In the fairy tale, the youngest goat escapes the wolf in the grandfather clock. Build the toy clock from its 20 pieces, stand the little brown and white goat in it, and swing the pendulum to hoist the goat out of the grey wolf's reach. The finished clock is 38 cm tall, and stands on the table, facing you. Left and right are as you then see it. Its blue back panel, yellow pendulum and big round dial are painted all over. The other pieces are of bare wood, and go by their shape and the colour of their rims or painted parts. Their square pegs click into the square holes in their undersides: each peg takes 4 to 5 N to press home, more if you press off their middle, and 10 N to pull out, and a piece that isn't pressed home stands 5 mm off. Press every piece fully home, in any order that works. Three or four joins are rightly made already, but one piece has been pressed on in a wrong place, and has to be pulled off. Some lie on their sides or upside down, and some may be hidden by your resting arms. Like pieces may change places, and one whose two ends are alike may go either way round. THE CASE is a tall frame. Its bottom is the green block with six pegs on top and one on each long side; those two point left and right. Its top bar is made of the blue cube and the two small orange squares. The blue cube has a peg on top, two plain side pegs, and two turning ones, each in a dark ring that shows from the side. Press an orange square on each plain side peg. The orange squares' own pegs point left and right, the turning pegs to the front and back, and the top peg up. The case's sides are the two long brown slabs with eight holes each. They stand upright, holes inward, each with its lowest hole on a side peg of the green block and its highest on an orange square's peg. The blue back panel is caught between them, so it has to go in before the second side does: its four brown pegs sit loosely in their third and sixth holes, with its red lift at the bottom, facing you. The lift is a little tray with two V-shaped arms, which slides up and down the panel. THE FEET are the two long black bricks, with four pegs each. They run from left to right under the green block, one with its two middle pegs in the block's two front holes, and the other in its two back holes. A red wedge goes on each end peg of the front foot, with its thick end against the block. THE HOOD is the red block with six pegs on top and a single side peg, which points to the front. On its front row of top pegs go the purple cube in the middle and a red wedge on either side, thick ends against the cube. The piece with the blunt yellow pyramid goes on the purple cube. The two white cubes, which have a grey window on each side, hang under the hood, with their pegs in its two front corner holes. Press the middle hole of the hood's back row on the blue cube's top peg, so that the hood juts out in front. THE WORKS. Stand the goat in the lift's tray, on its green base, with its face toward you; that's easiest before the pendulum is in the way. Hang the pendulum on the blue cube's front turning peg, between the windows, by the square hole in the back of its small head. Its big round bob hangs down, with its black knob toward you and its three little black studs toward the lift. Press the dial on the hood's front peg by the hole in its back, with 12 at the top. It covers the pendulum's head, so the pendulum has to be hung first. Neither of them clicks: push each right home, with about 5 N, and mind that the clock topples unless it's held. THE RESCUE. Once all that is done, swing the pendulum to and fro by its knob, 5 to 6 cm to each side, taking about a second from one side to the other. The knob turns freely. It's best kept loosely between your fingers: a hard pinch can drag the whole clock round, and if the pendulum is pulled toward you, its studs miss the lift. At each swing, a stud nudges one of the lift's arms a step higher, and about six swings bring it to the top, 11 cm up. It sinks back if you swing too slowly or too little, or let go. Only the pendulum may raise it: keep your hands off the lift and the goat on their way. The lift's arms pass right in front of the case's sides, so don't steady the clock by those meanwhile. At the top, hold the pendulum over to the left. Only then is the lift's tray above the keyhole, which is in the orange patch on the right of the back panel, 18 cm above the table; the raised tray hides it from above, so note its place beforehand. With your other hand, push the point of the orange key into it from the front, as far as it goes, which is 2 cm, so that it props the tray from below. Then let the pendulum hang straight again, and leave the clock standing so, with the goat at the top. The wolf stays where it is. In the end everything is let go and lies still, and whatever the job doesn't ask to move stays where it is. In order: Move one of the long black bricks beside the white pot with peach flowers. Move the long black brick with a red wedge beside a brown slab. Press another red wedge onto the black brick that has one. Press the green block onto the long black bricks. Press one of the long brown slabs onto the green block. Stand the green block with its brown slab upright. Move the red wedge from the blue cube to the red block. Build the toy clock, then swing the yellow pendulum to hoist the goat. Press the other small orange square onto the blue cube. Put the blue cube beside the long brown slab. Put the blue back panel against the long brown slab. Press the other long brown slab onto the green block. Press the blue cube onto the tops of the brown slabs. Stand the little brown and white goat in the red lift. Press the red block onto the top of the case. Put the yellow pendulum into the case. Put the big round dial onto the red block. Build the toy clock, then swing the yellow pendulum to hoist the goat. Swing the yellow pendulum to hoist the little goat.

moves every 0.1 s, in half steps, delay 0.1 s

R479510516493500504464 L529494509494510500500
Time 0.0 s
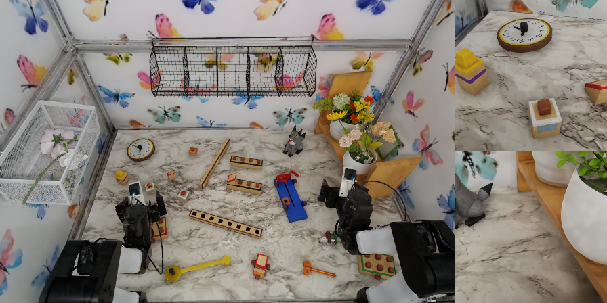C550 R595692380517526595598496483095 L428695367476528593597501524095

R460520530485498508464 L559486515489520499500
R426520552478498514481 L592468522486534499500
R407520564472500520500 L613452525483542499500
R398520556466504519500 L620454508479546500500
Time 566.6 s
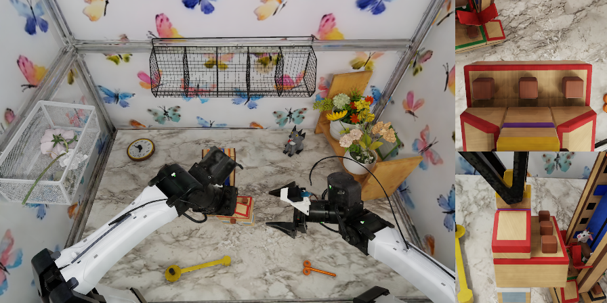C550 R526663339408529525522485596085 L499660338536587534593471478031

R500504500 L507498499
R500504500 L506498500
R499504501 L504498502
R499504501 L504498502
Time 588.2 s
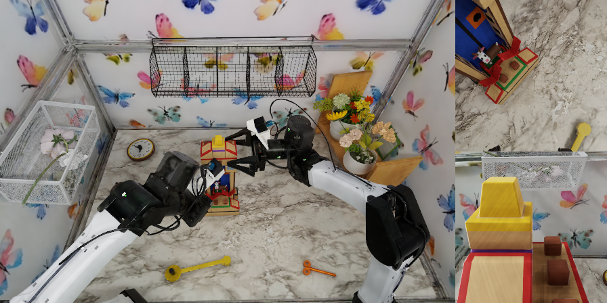C550 R499641370400500498498501600085 L486653336540579546567509427034

R575540530481528490500 L513646443464544550500
R582544550470544484500 L505644437463546552500
R585544550463556479500 L506638438466546549500
R586546549460564476500 L511636440469548546500
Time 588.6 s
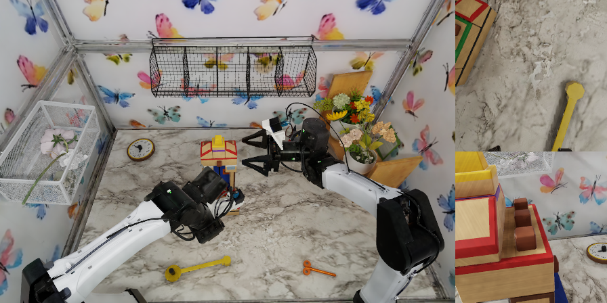C550 R511645375401504512512511599085 L490676330526594524547509412034

R593554532459566472500 L509620450474540537500
R599562524459568469500 L504604459480532529500
R603560510463564471500 L491574468483520520500
R603558502469558471500 L479556470486512518500
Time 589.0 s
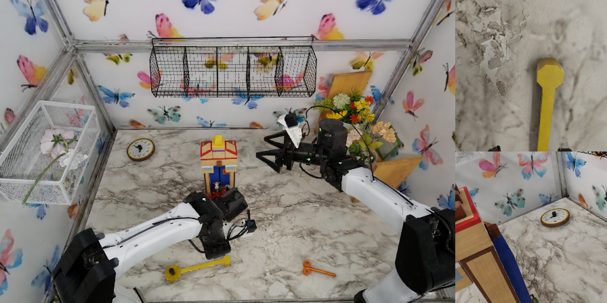C550 R525647380411519540544523587085 L492695323510599507528504404034

R590550492474548477500 L480532478489506512500
R576542492480540480500 L483518481492504509500
R554536492487526488500 L486494481494504508500
R539528495492518491500 L486478478494502508500
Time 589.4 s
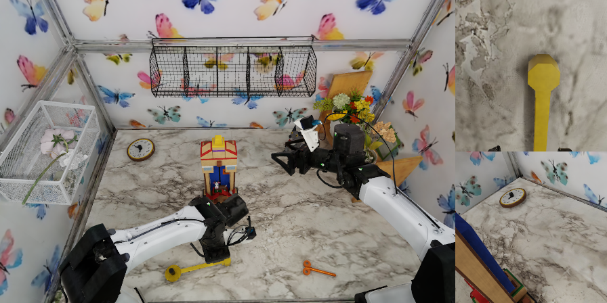C550 R538649379425532557565525572085 L492700322507600504525502403034

R524526497493512495500 L486478478494502508500
R511522498496506496500 L486480481495502507500
R506520498 L487482485496500504500
R506518498 L487484485496500504500
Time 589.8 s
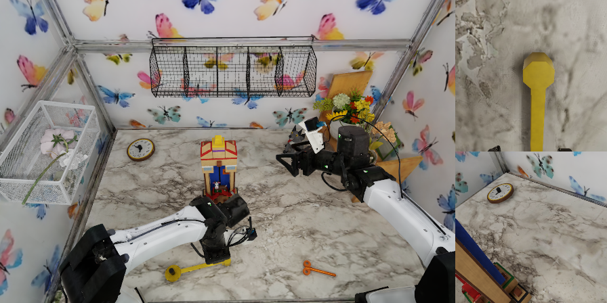C550 R542651379428535560569525567085 L492699321507600504524502403034

R503502497 L487486485496500504500
R499486496 L488486487494500505500
R500484497 L488488487494500505500
R500480500 L488488487496500504500
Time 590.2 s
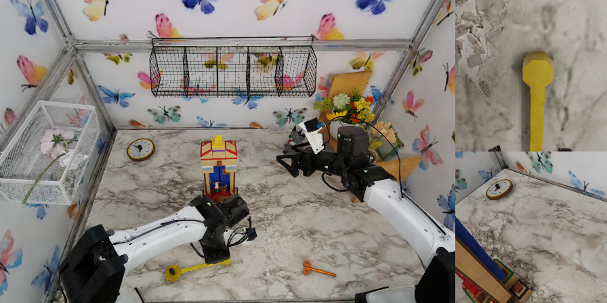C550 R542651378429537560570526567085 L491699321507600504524502403034

R501488501 L489488488497500505500
R501496501 L489488488497500505500
R500496503 L489488488496500504500
R500494503 L489488488496500504500
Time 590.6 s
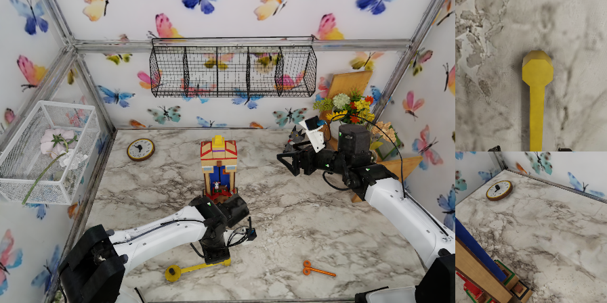C550 R542650378429537560570526566085 L491699321506600504524502403034

R500494503 L488488487496500504500
R500494503 L489488488496500504500
R500494503 L489488488496500504500
R500492503 L489488488496500504500
R499494501 L489488488497500505500
R499494501 L489488488497500505500
R499494501 L491488490
R499492501 L492488491
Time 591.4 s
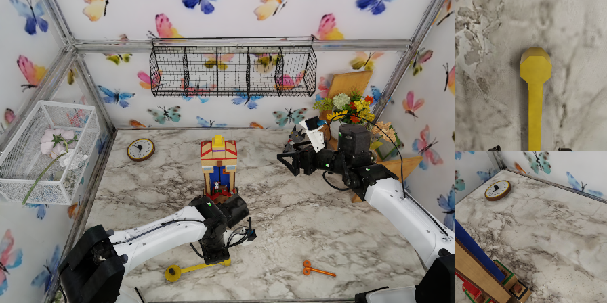C550 R542650378430538560571526566085 L491699320506600503524502403034

R499492501 L492488491
R499492501 L495490491
R499494501 L496492493
R499492501 L498494494
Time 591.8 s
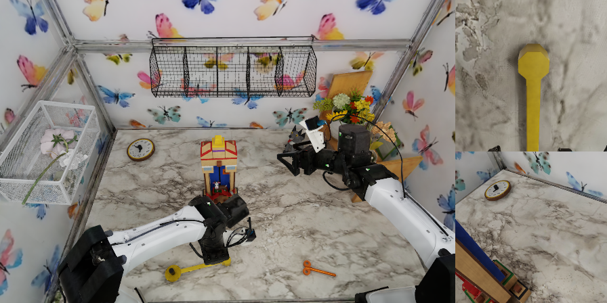C550 R542650378430538560571526566085 L490698320505600503524501403034

R499494501 L496494496
R499494501 L496494496
R499494501 L496494496
R499492501 L496494496
R499494501 L496494496
R499494501 L497494497
R499494501 L497496497
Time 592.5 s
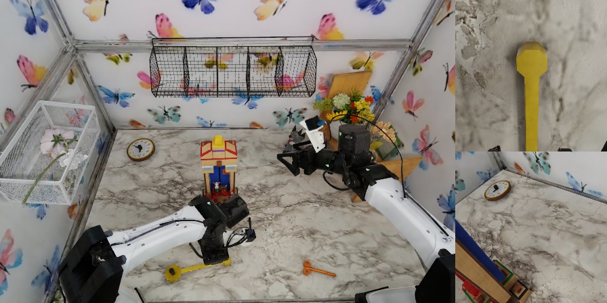C550 R542650378430538561571526566085 L490697319505600502524501403034

R499494501
R499494501
R499494501
R499496501
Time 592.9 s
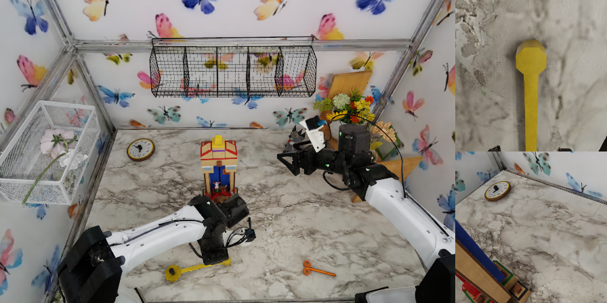C550 R542650378430537561571526566085 L490697319504600502524501403034

L501510499
L501518499
L503534497
L503548497499500499500
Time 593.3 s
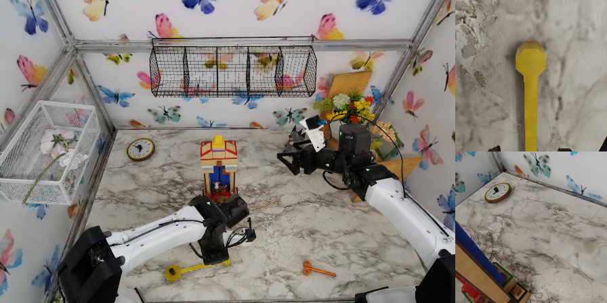C550 R542649378430536561571525566085 L490697319505600502524501403034

L500558494
L502562496
L504564499
L504566499
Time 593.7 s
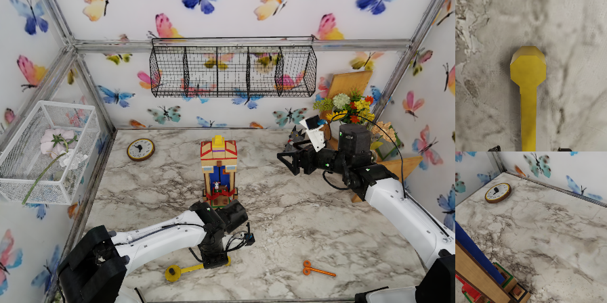C550 R542649378430536561571525566085 L490703319506600503524501403034

L504560499
L503554500
L503544500
L501538499
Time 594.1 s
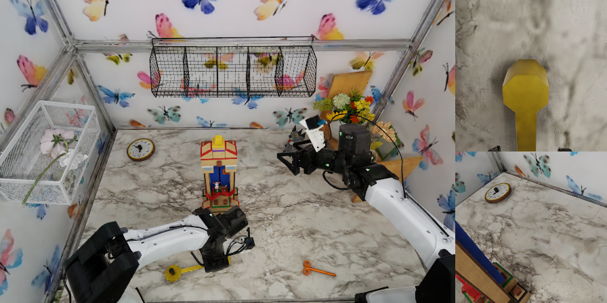C550 R542649378430536561571525566085 L491710319506600503524501403034

L497530497
L496526496
L495524497
L493524498
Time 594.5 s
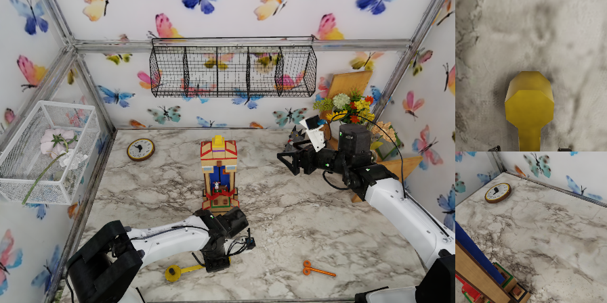C550 R542649378430536561571525566085 L492711319507600504524502403034

L492524497496498504500
L492524497
L492522497
L492522494496500504500
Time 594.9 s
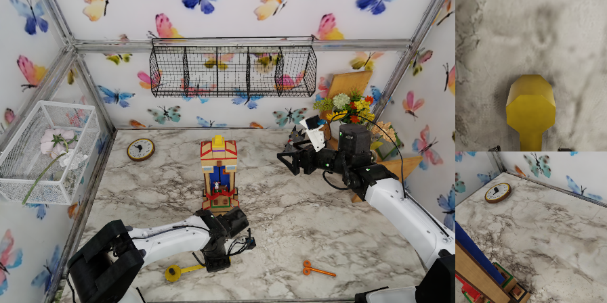C550 R542649378430536561571525566085 L492711320507600504524502403034

L489522494496500504500
L489522494496498504500
L489522494496498504500
L489522494496500504500
L489522494496498504500
L489522494496498504500
L489520494496500504500
L489520494494500505500
L489520494494500505500
L489528494494498505500
L488532492493498507500
L486536491491498508500
L486532491491498508500
L486528491493498507500
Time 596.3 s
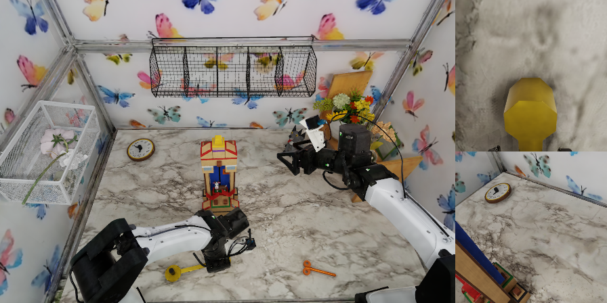C550 R542649378430536561571525566085 L492713319506600503524501403034

L492516494497500503500
L496506496500500500500
L496506496
L495506497
L493508498
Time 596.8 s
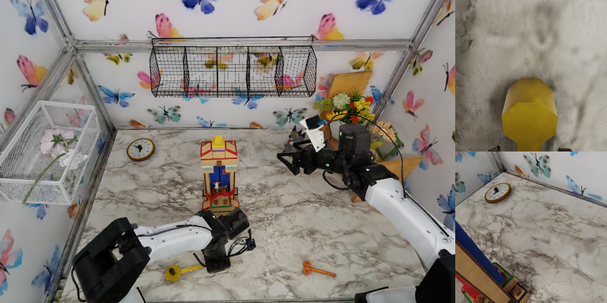C550 R542649378430536561571525566085 L492713319506600503524501403034

L493508498
L493508498
L493508498
L493508498
L493508498
L493508498
L496506498
L499504499
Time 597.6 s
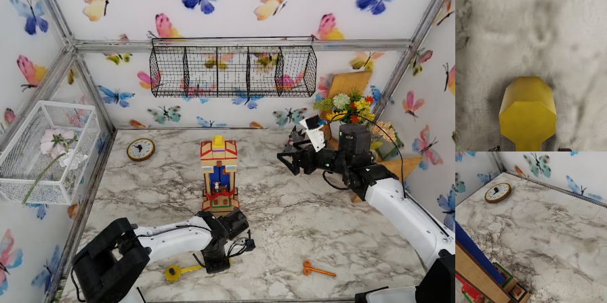C550 R542649378430536561571525566085 L491714319505600502524501403034

hold
hold
L499502499499500501467
L499502499499500501467
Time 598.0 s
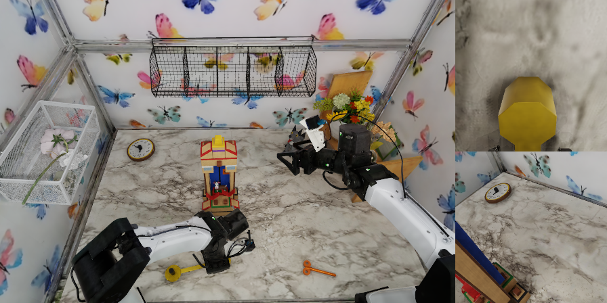C550 R542649378430536561571525566085 L491714319505600503524501403024

L499502499499500501487
L499502499499500501490
L499502499499500501490
L499502499499500501490
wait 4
R485514495497486497468 L493486495
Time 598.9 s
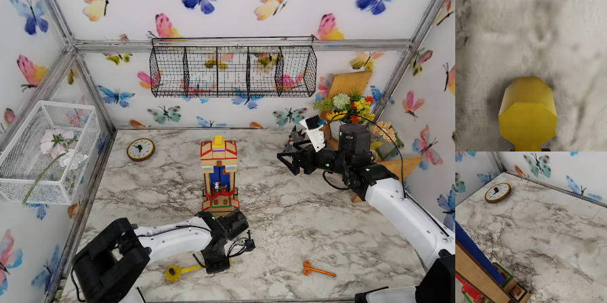C550 R542649378430536561571525566085 L491714319505600503524501403011

R468526491498472494468 L488472492497500505490
R450538483499450493483 L490450501501500504490
R441552475499434493500 L495428512506500500490
R440552462500424497500 L523402547529496485490
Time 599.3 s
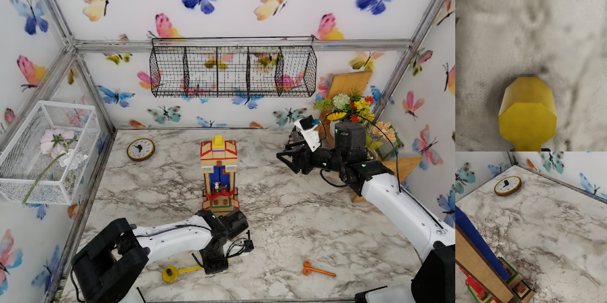C550 R538651378424538553563522575054 L490712318503600500524500403011

R442544453504418504500 L541388573547492472490
R447530453509420513500 L535392576559484464490
R454522455513422521500 L527400570563478457490
R463518485529432520500 L515402559564472451490
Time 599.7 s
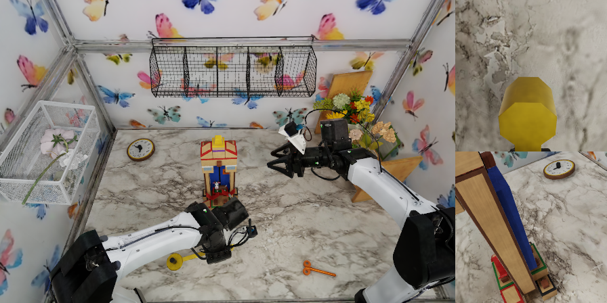C550 R530658376410537524533518593054 L494697325515597520528515405011

R468516512546440521500 L510406553562470450490
R462520518544454517500 L510396550560470447490
R454528511537464515500 L511388549559468443490
R453534486512474511500 L505378544556466437490
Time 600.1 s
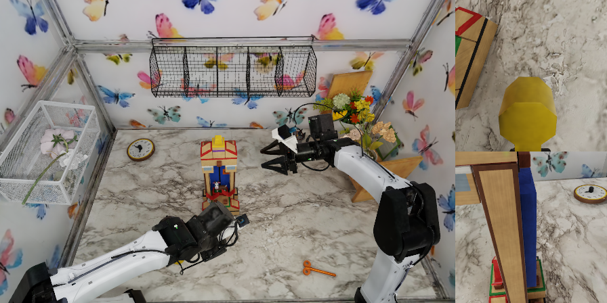C550 R524661379405529507507500600054 L493685330530582548545532417011

R455538470495482510500 L498372540553466434490
R473530473488488508500 L490370533551466431490
R490530480486494505500 L483368529549464429490
R499518487487496503500 L476376518544468429490
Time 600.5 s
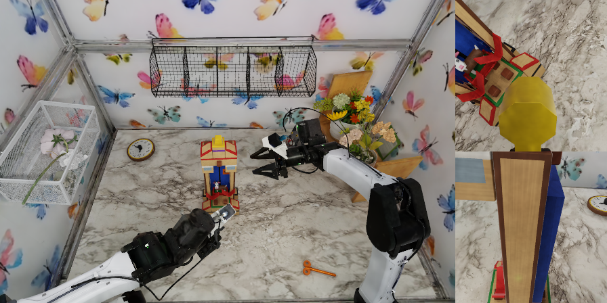C550 R518664377404527501499494600054 L490671333542559570565534432011

R501518489487496503500 L468380512540470427490
R508510485486496505500 L468396507532474434490
R514502482486496505500 L471410504526478442490
R514502482487496503500 L483428502521484454490
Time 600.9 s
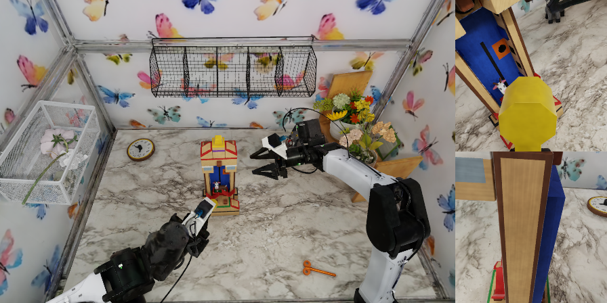C550 R517664377404527501499494600054 L485658333546533583581523446011

R511502482487496503500 L490448504515490465490
R509502484487496503500 L494458502511494474490
R509500484488496505500 L498460504510494478490
R508500485488496505500 L500462506511496482490
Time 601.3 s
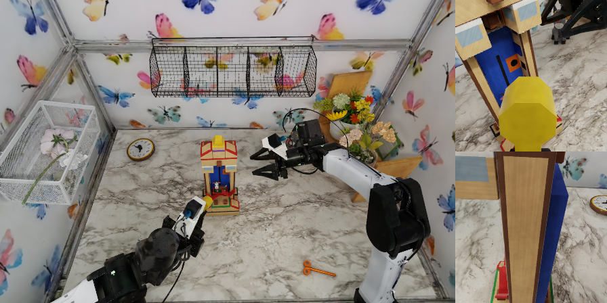C550 R517665376404527500499495600054 L483655332546526585585516450011

R508500485490496504500 L500464506509496484490
R509500486490496504500 L507464505511496485490
R509500486490496504500 L512464505511496485490
R509500486490496504500 L512464505511496485490
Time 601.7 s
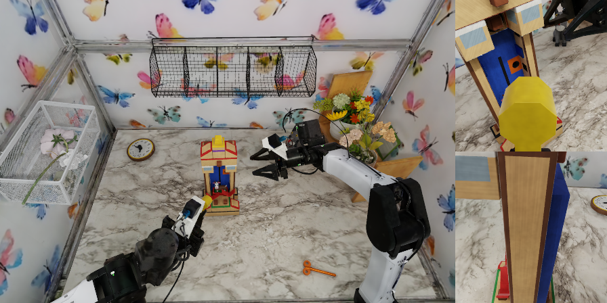C550 R518665376404527499498496600054 L483655332545525586586515450011

R508498488490496504500 L507466507508496485490
R508498488490496504500 L501464507509496484490
R509498489491496505500 L500462506509496484490
R508496491491498505500 L501462504509498484490
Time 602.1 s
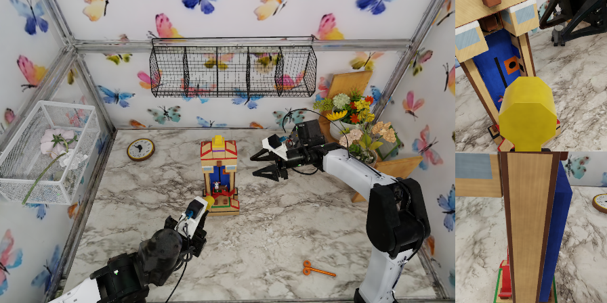C550 R518665375404527499498497600054 L484655332545525586585515450011

R508496491491498505500 L501462504509498484490
R508496491491498505500 L501462504509498484490
R508496491491496505500 L501462504509498484490
R508496491491496505500 L501462504509498484490
R508496491491498505500 L503466503509498486490
R508496491491498505500 L503468503508498488490
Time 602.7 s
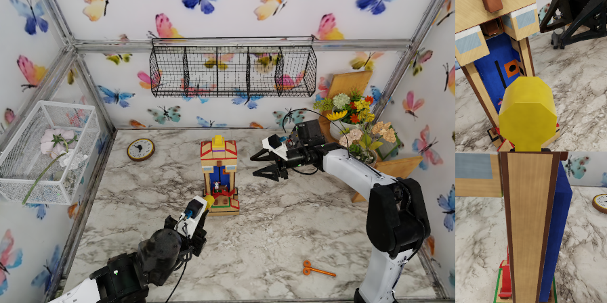C550 R518665375404527499498496600054 L484654332546524586586514450011

R508496491491498505500 L501470504508498488490
R508498491491498505500 L500470506508496488490
R508496491491498505500 L500470506508498488490
R508498491491498505500 L501472504508498488490
R509498489491498505500 L500472503506498489490
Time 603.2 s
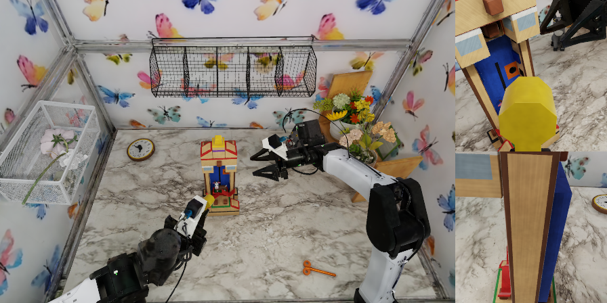C550 R518665375404527499498496600054 L484654332546523586586514451011

R509498489491498505500 L501474501506498489490
R508498488490496504500 L500474503506498489490
R508498488490496504500 L498474504506498489490
R508498488490498504500 L498474504506498489490
R508496491491498505500 L500474503506498489490
R508496491491498505500 L501474501506498489490
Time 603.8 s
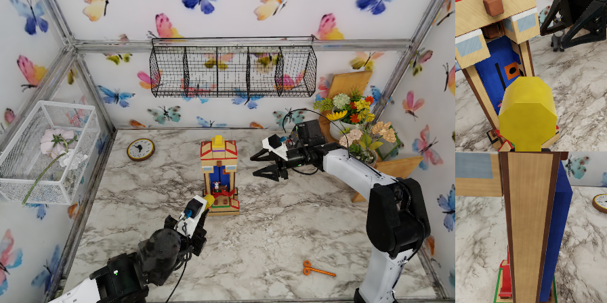C550 R518665375404527499498496600054 L484654332546523586586514451011

R508496491491498505500 L501474501506498489490
R508496491491498505500 L500474503508498491490
R508498491491498505500 L498474504508498491490
R498502489491498505500 L498474504508498491490
R488510487491496505500 L498474504508498491490
R475516487490498504500 L500474503508498491490
R465520488490498504500 L501474501508498491490
R457522488489500502500 L500474503508498491490
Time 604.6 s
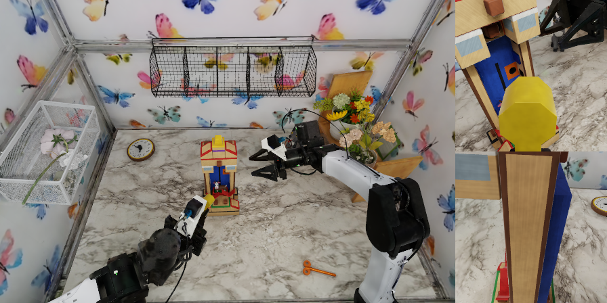C550 R516665375403526499498495600054 L484654332546523586586514451011

R456526493490502501500 L498474504508498491490
R459528499489504499500 L498474504508498491490
R459530502489504499500 L500474503508498491490
R464534502489504499500 L501474501506498489490
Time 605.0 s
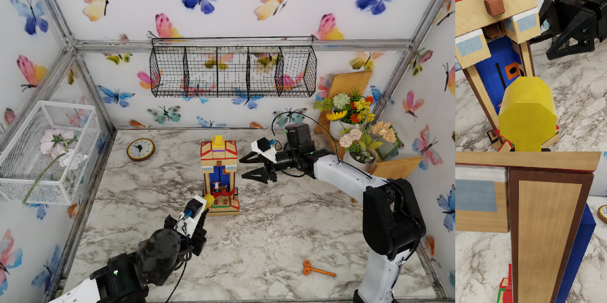C550 R508665373403524498497494600054 L484654332546523586586514451011

R469542504487504498500 L500474503506498489490
R480542504485504498500 L498474504508498491490
R486540505486504496500 L498474504508498491490
R493536504486502496500 L500474503508498491490
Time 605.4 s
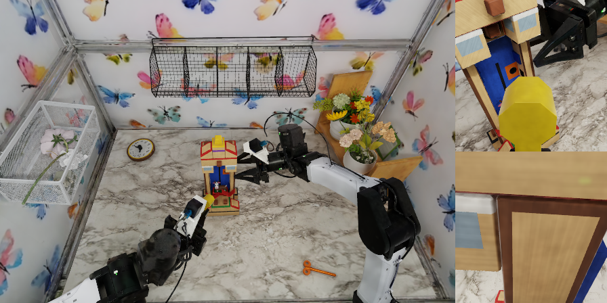C550 R503666373403524499497494600054 L484654332546523586586514451011

R496534501486502496500 L501474501508498491490
R499528501486502496500 L500474503508498491490
R499522501487502498500 L498474504508498491490
R500520500487500498500 L500474503508498491490
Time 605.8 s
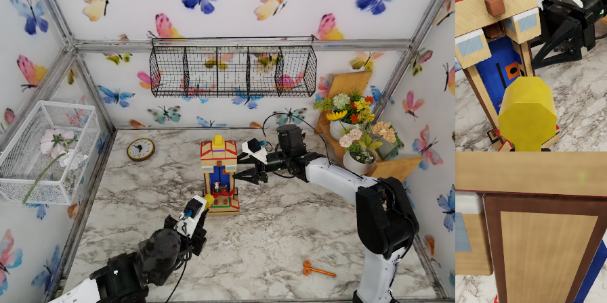C550 R503666374403524499498495600054 L484654332545523586586514451011

R499520499489500497500 L501474504508498491490
R499522499489500497500 L500474503508498491490
R499522499490500498500 L500474503508498491490
R500520500490500498500 L500474503508498491490
R500522500490500498500 L500474503508498491490
R500522500490500498500 L500474503508498491490
R500522500490500498500 L500474503508498491490
R500520500490500498500 L500476503506498492490
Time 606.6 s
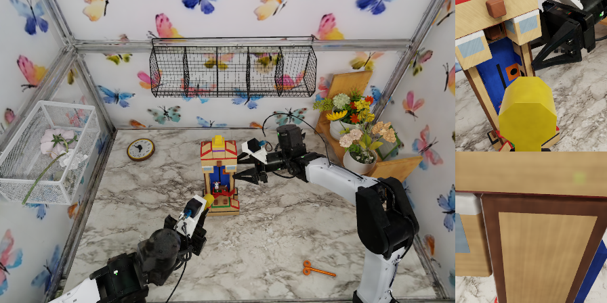C550 R503666374403524499498495600054 L484653332545522586586513451011

R500520500490500498500 L500482503505498493490
R500520500490500498500 L501490501
R500520500490500498500 L501492501
R500520500490500498500 L500496500
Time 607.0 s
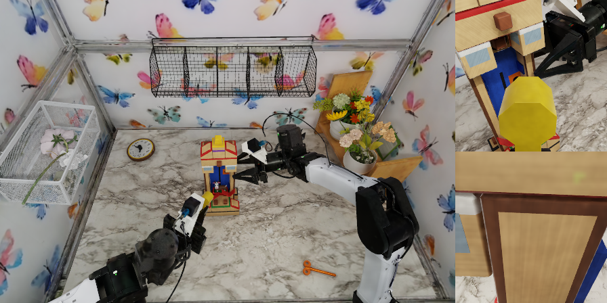C550 R503667374403524499498496600054 L484651333545519587587512452011

R500518500490500498500
R500512497493500498500
R500504497
hold
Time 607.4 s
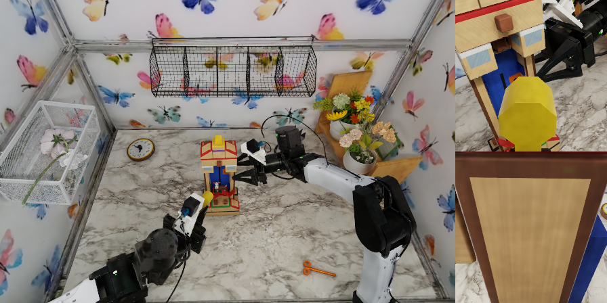C550 R502669374403525499498499600054 L484651333545519587587511453011

hold
hold
hold
hold
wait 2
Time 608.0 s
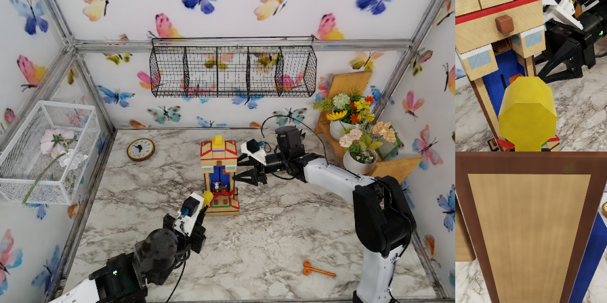C550 R502669374403525499498500600054 L484651333545518587587511453011

hold
hold
hold
R500498500501500501462
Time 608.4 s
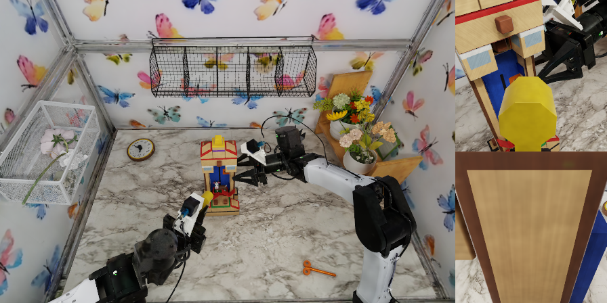C550 R503669374403525498498500600054 L484651333545518587587511453011

R500498500501500501462
R500498500501500501479
R500500500501500501486
R500500500501500501486
